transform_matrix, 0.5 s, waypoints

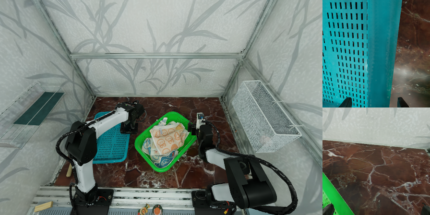R 391 -274 138, 96 -4 -29, -1 -99 11, 92. L 333 167 85, 6 26 -96, 9 -96 -26, 47. Camera -68 -66 820, 64 3 -77, 2 -100 -2
right matrix: 0.291 -0.015 0.957 0.391 0.098 -0.994 -0.045 -0.274 0.952 0.107 -0.288 0.138; gripper: 0.092
left matrix: 0.995 0.087 0.058 0.333 0.068 -0.962 0.263 0.167 0.079 -0.257 -0.963 0.085; gripper: 0.047

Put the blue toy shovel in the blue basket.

right matrix: 0.290 -0.015 0.957 0.391 0.098 -0.994 -0.045 -0.274 0.952 0.107 -0.287 0.138
left matrix: 0.988 0.117 0.104 0.329 0.089 -0.968 0.235 0.167 0.128 -0.223 -0.966 0.132; gripper: 0.048
